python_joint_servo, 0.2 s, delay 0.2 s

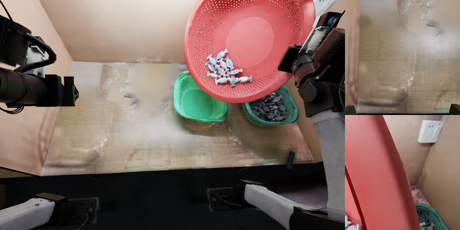R joints -11 71 79 -25 14 -5, 379 -425 405, 87 -42 -28, -39 -91 15, 20. L joints -16 77 100 -84 -7 -15, 274 253 325, 49 -2 -87, 1 -100 2, 92. Camera 8 13 706, 46 -13 -88, -7 -99 11
right.servo_j([-0.194, 1.235, 1.375, -0.429, 0.243, -0.083])
right.gripper.move(0.020)
left.servo_j([-0.275, 1.345, 1.741, -1.468, -0.118, -0.260])
left.gripper.move(0.092)

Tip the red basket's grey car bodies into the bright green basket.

right.servo_j([-0.197, 1.220, 1.332, -0.400, 0.311, -0.095])
right.gripper.move(0.000)
